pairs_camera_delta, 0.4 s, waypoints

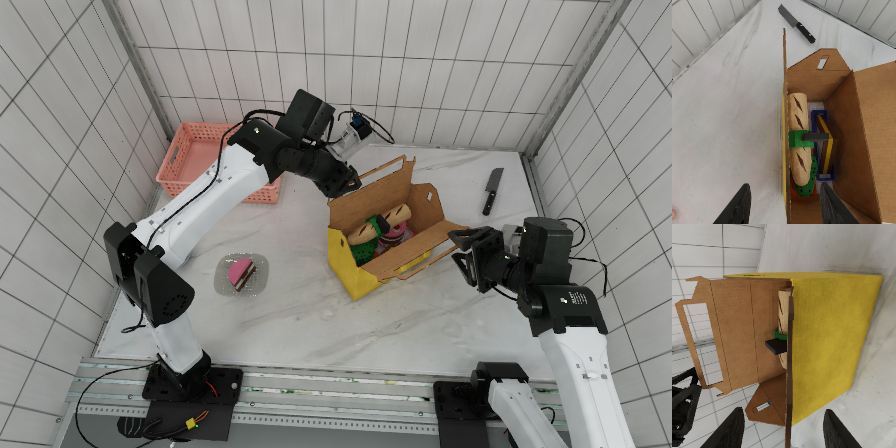R 234 44 722, -44 -28 85, 29 85 43, 49. L 30 -91 747, 60 14 79, 52 68 -52, 49. Camera 856, 1 -56 -83

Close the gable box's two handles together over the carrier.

R: position x=+0 y=-1 z=+2 rotation rx=+0.0 ry=+0.4 rz=+0.1 grip=+1 | L: position x=+2 y=+5 z=+10 rotation rx=-1.5 ry=-0.9 rz=+0.6 grip=+1
